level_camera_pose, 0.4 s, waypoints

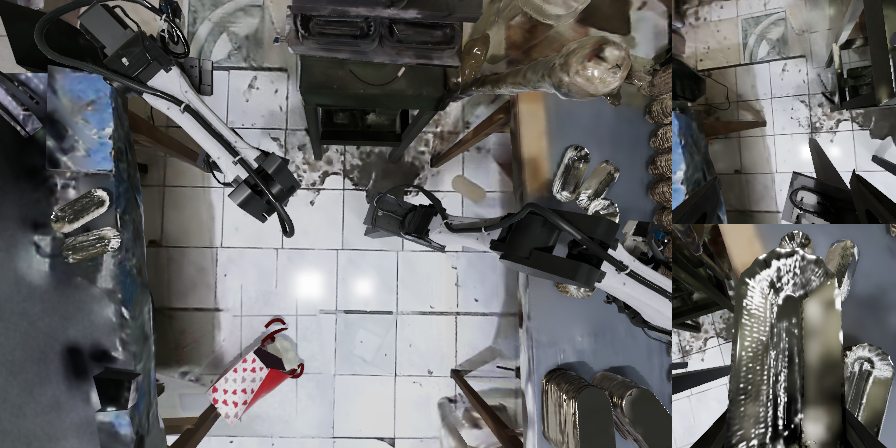R 555 687 -12, 17 83 54, 94 2 -33, 66. L -293 667 355, -6 87 49, 99 13 -10, 91. Camera 860, 3 100 6, 100 -3 0
R639672247517583554594502467066 L427667339494587549599513490091

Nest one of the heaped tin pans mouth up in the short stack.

R654680230526588540581502442026 L409675331461583539589524539092
